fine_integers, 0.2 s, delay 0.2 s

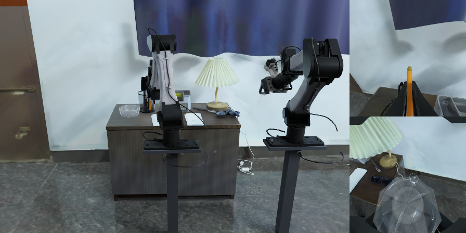R 285 -207 313, 78 21 -59, 26 -97 -1, 60. L 477 322 327, 99 16 2, 16 -98 -8, 11. Camera -1026 257 691, 94 -4 -35, -4 -100 -1
28496,-20712,31332,-26727,-3388,-13493,5966,47708,32212,32694,-20879,-918,-21092,1054

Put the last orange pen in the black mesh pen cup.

28489,-20695,31325,-26731,-3389,-13468,4892,46988,32208,31044,-20978,-1133,-20849,2335
